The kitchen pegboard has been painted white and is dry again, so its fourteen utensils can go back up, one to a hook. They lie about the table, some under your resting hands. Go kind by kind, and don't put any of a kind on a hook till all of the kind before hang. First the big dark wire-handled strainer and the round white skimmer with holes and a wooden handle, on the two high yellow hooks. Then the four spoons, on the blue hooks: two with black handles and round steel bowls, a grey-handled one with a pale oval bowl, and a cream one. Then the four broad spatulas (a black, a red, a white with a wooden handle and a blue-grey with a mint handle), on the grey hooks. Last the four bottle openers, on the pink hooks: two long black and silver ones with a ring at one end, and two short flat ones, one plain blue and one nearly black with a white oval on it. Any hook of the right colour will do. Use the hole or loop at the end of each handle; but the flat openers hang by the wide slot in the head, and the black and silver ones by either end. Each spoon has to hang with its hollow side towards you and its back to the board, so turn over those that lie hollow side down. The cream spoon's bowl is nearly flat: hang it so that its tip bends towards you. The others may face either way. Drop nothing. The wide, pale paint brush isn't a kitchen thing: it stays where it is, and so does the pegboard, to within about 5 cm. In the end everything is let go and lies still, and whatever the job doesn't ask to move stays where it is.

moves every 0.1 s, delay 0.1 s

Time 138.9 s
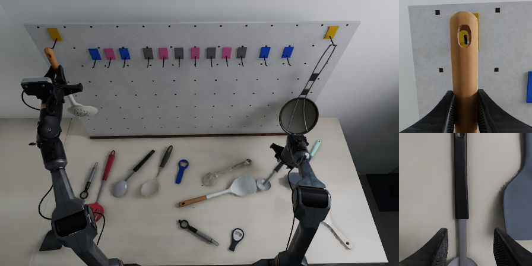C557 R597776387511599513572502431041 L388655410490483598600501510019

R493526498500501499500
R499528503499500499500
R507527511
R512524516498500499500
R516515522
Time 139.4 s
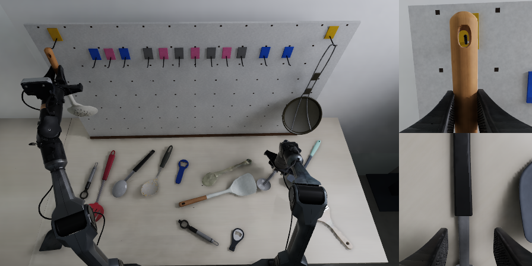C557 R594788387511599510573499431041 L388655410490483598600501510019

R519506526
R517501520
R514499513
R510498506
R507497502
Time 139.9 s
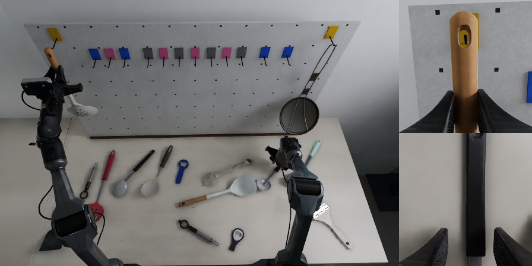C557 R598791395511599511573500432041 L388655410490483598600501510019

R506497501
R506496501
R506496501
R506496501
R505497500
